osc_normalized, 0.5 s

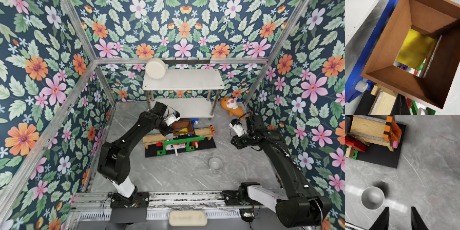R 249 -275 201, 40 15 -91, 35 -94 0, 30. L 347 87 179, 25 -46 -85, -85 -52 3, 0. Camera -125 84 908, 63 -1 -78, -2 -100 0

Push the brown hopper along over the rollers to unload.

[0.000, 0.000, 0.000, 0.000, 0.000, 0.000, 0.35, 0.012, -0.106, 0.000, -0.002, -0.007, 0.007, 1.00]
